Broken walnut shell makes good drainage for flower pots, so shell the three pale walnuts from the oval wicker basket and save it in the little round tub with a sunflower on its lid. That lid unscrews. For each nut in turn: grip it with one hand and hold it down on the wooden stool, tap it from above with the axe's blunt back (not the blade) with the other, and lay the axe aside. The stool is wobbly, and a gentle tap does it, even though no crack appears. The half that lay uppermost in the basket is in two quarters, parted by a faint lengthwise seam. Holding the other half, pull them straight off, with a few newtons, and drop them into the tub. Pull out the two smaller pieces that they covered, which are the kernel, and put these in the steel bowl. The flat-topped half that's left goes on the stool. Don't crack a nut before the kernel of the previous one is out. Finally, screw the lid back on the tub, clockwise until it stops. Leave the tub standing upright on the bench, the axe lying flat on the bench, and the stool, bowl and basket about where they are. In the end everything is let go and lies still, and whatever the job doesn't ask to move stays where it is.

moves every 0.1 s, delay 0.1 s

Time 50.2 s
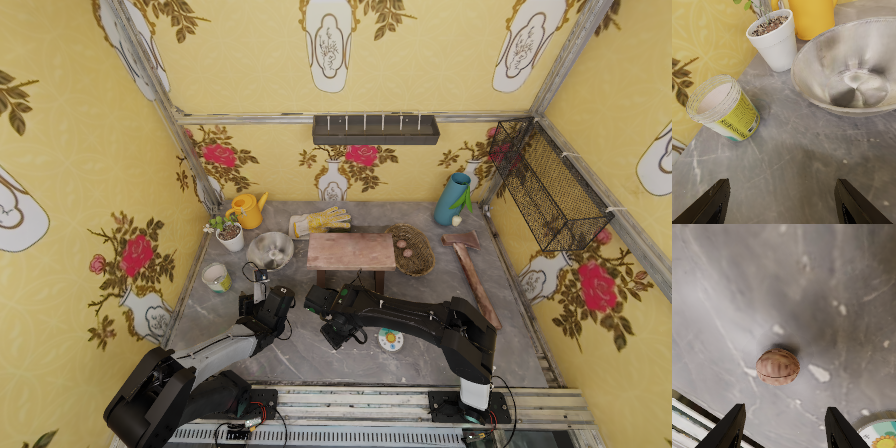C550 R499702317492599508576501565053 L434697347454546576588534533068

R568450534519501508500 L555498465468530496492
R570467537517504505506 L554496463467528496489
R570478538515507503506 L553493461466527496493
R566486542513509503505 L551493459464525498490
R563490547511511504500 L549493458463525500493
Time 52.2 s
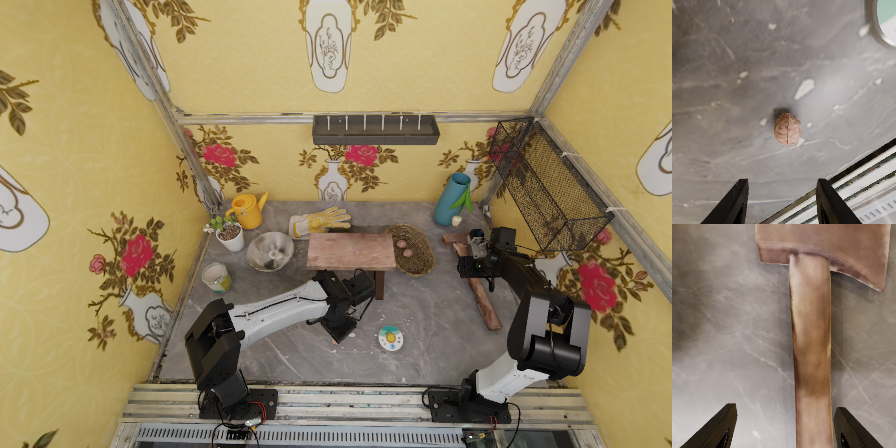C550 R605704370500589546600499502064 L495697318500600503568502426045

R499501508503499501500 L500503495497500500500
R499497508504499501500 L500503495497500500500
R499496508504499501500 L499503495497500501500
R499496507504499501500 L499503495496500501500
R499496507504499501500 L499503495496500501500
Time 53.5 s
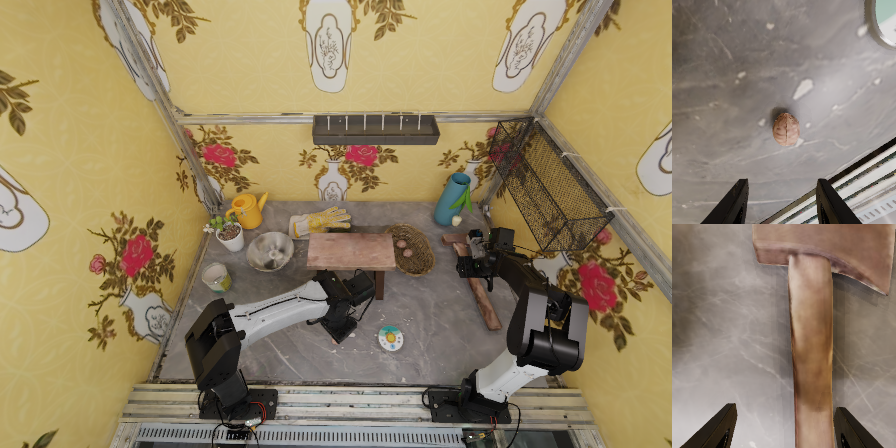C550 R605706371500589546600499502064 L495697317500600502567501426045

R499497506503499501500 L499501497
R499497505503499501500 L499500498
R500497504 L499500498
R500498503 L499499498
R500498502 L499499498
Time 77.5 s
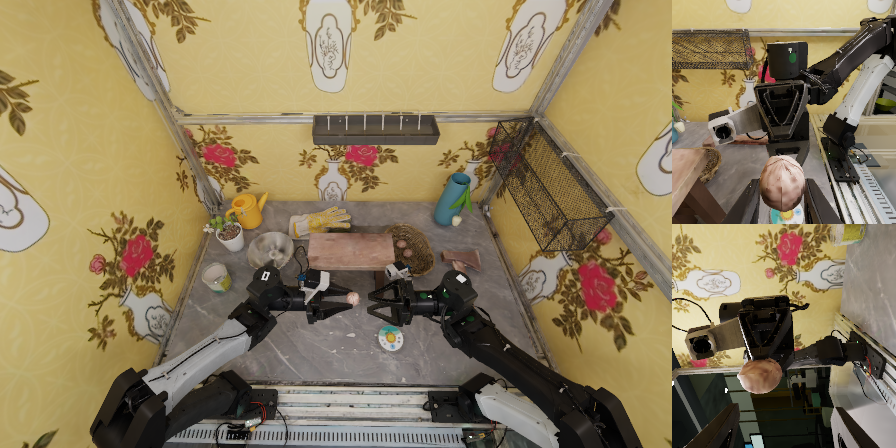C550 R515655319400503501503599490061 L505651320600502498498500400028

R498483504505502503500
R498483504505502503500
R498483504505502503500
R498483504505502503500
R498483504505502503500
R498484504505502503500
R498486503505502503500
R499491502503501502500
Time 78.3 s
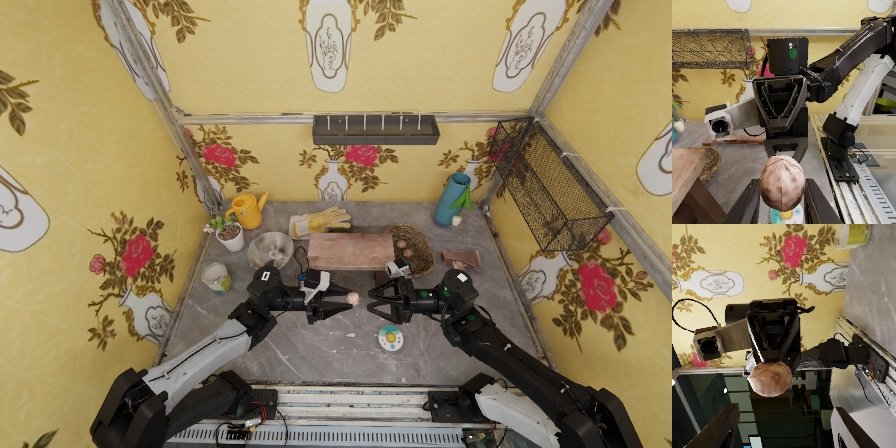C550 R515653320400502502502600492061 L505651319600502498498500400028

R500494501502501502500
R500494501
R500494501502501502500
R500495501
R500496501
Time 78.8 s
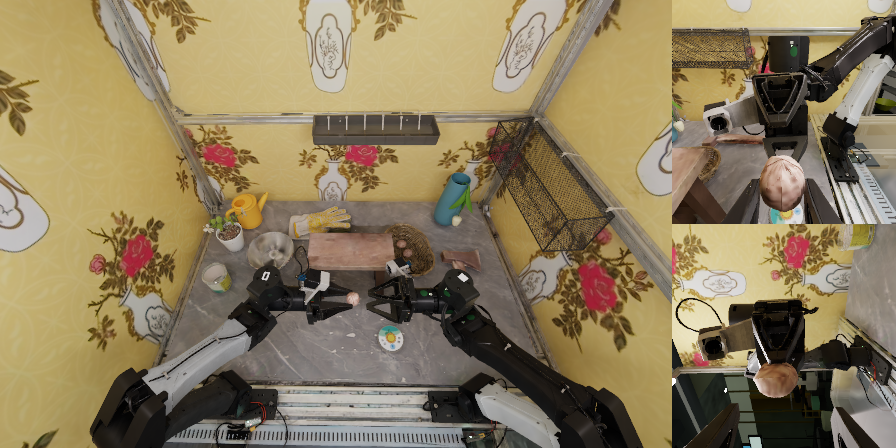C550 R515652320400501502501600493061 L505651319600502498498500400028

R500496501
R500496501
R500496501
R500497501
R500496501
R492495503502503500500
R484494506501505500500
R480492504501504500500
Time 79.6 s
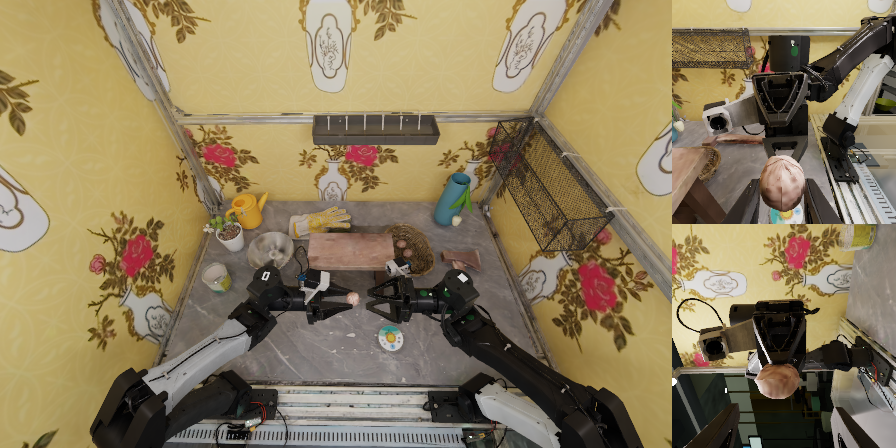C550 R513651320400501502501600493061 L505651319600502498498500400028

R482493504502503501500
R486495503502502501500
R487496500503500501500
R492494501503500501500
R496492501504501502500
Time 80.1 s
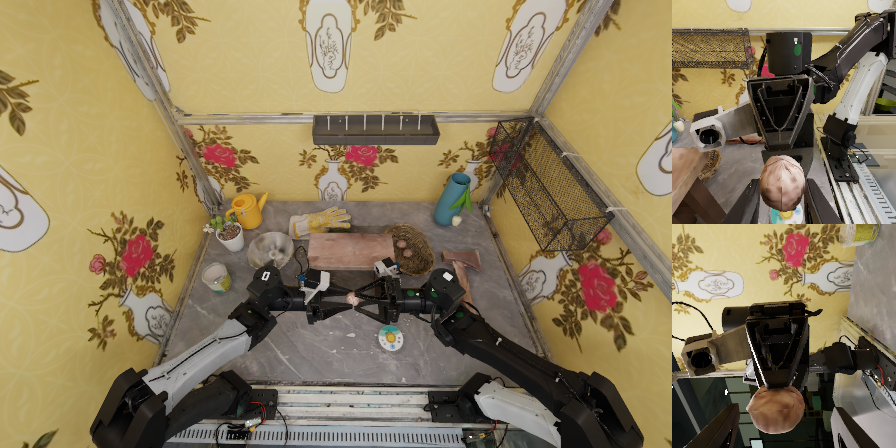C550 R507651319400502501502600491061 L505651319600502498498500400028

R499491502504502502500
R499493502504501502500
R499493501504501502500
R500493501504501502500
R499493501504501502500
R499493501504501502500
R500493501504501502500
R500493501504501502500
R500493501504501502500
R500493501504501502500
R500493501504501502500
R500493501504501502500
R500493501504501502500
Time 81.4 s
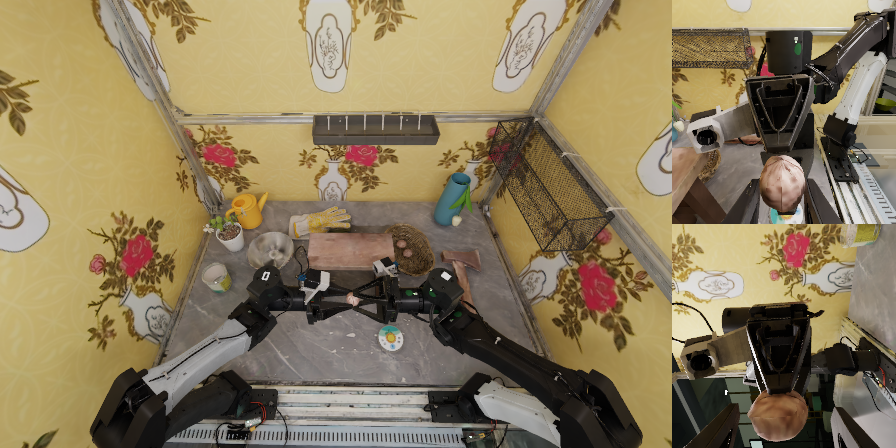C550 R506651320400502502502600492061 L505651319600502498498500400028

R500494500503500502500
R500495500
R500497499
R500498499
hold
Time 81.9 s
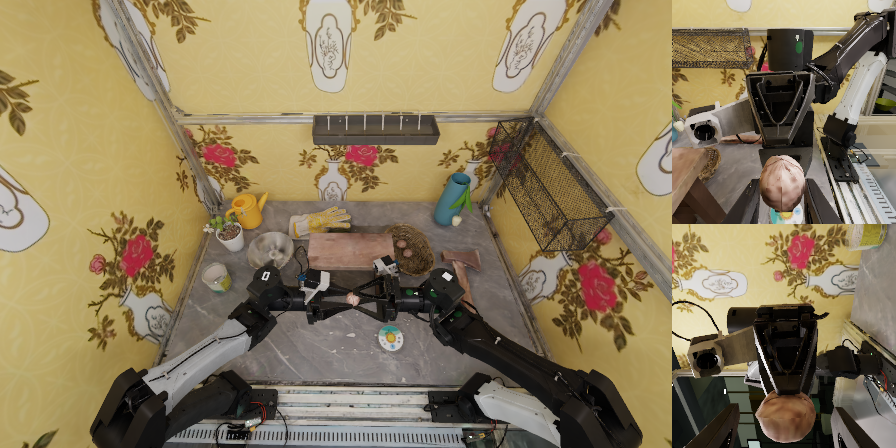C550 R506650320400500502500600494061 L505651319600502498498500400028

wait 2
R502501499
R504503498
R504503498
R504504498
R502504498
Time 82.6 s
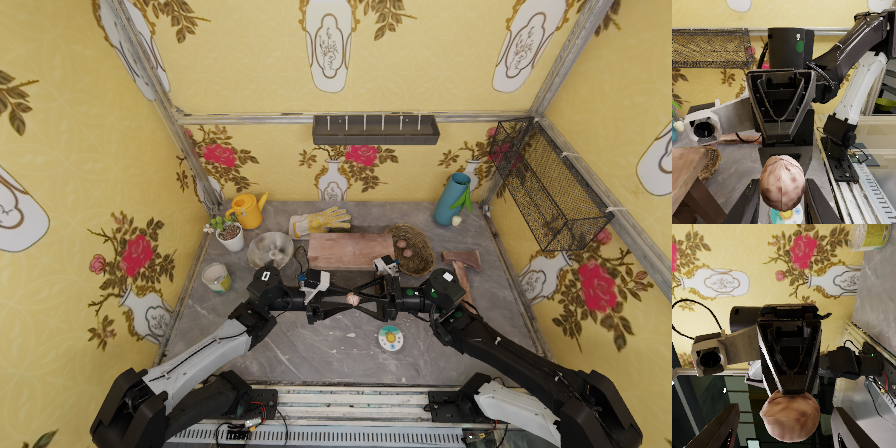C550 R506649320400500502499600496061 L505651319600502498498500400028

R501505499
R501505499
R501505499
R501505499
R502505499
R502505499
R501505499
R501505499
R502505499
R502505499
R501505499
R501505499
R501505499
R502505499
R502505499
R501505499
R501505500
R501505500
R501505499
R501505499
R501505499
R501505499
R501505499
R501505499
R501505500
R501504500
R501503500
R501503500
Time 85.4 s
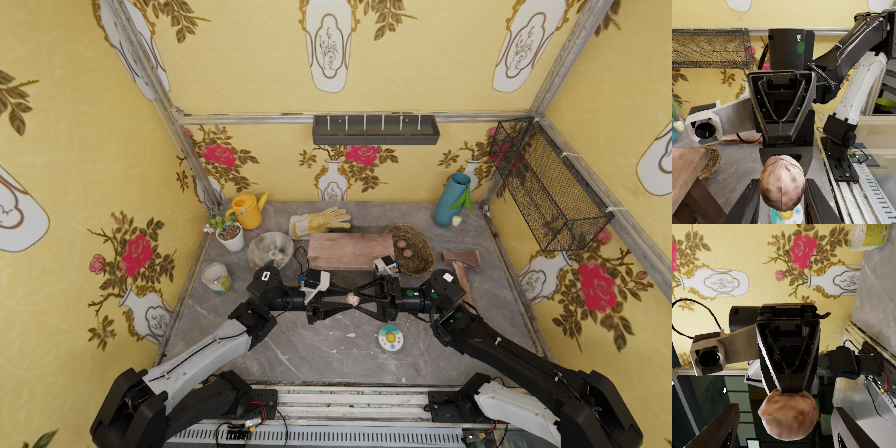C550 R506649320400500502500600495061 L505651319600502498498500400028

R501502500
R501502500
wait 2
R501501500499500499492
R501502500499500499492
R501501500499500499484
R500502500499500499484
R500502499499500499484
R501501500499500500484
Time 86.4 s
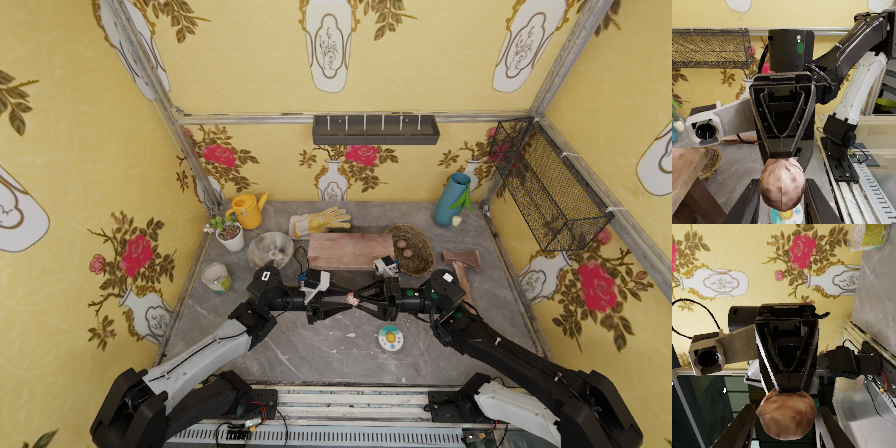C550 R506650319400500502500600495038 L505651320600502498498500400028

R501501500500500500484
R501501500500500500484
R500501499500500500492
R500501500499500500492
R501501500499500500492
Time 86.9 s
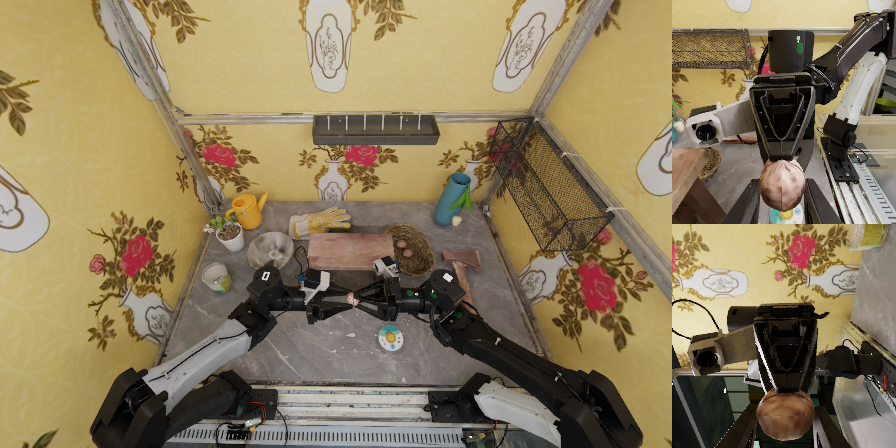C550 R506650319400500502500600495036 L505651319600502498498500400028

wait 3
L493501497499502501490
L486503494498504501490
L480504498497501502490
L475504502496498502490
L471508514491489503490
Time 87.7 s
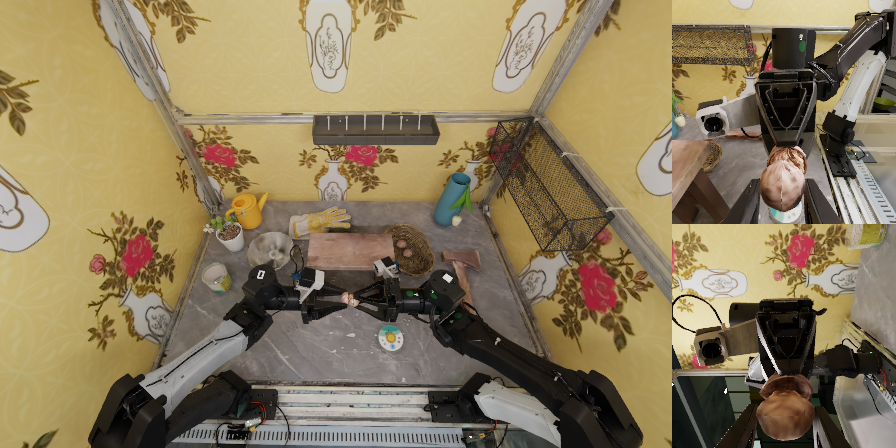C550 R506650319400500502500600494036 L501652321600503499499498400028

L466514526485480505490
L459520537481471506490
L453523543479464506490
L448528544479460506490
L445531541480459505490
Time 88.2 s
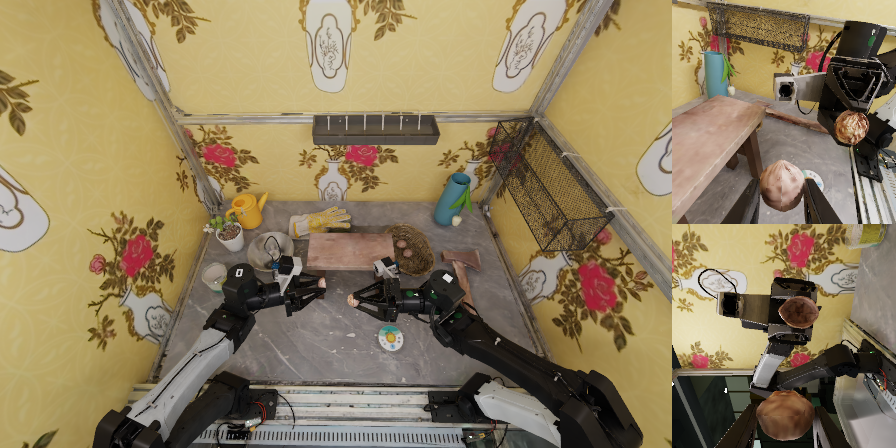C550 R506650319400500502500600494036 L486656333595511529531484406028

L441532537481459506490
L438532535482459506490
L434532531484459507490
L432533528484459507490
L429532524484459507490
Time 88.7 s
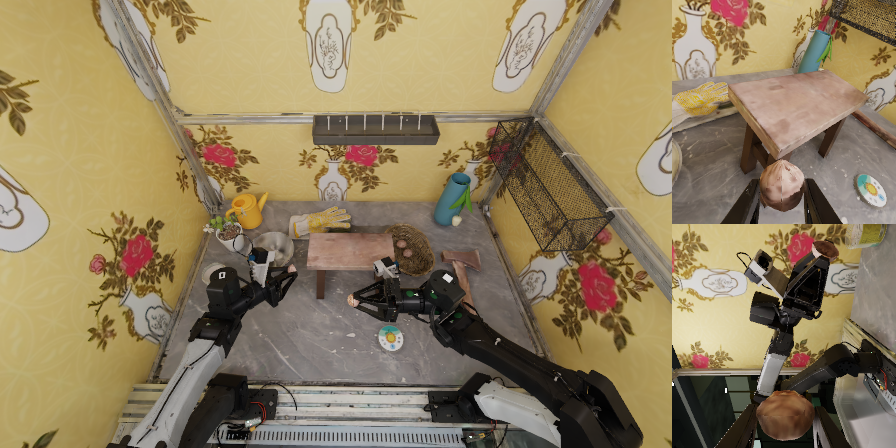C550 R506650319400500502500600494036 L463666347567528569575471440028

L428529522484459508490
L427526521484459508490
L426521521484459508490
L425511521486458508490
L424507520487458508490
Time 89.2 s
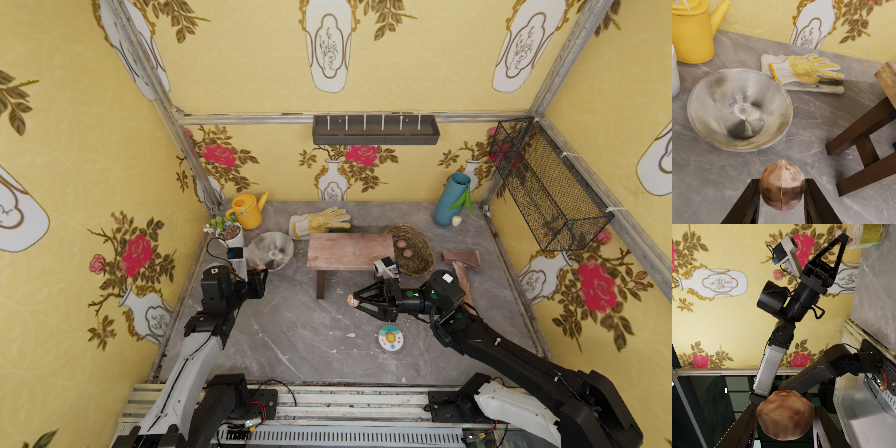C550 R506650319400500502500600494036 L440679355527549583595472485028

L424504516488458509490
L422504514488458509490
L424505510488459510490
L425505508489459510490
L433507505491464509490
